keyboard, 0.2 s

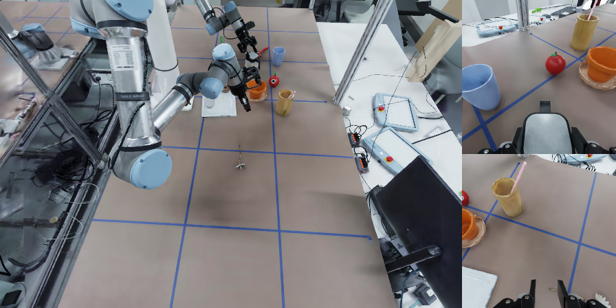R 74 783 815, 33 94 9, 26 0 -96, 35. L 140 908 1428, 49 73 -48, -70 0 -72, 73. Camera 1006, 0 82 57, 100 0 0

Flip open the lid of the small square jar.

L> d3 r7 s3 i6 j6 x13
